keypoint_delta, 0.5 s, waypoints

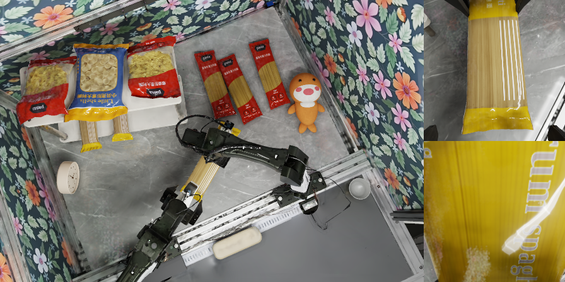R 7 1363 210, 2 100 0, 87 -2 -50, 72. L -83 1313 61, 34 73 59, 84 4 -54, 93. Camera 1524, 0 98 19, 100 0 0

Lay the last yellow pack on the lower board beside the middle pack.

R496493496512498492477501511 L505488506518474521503487514
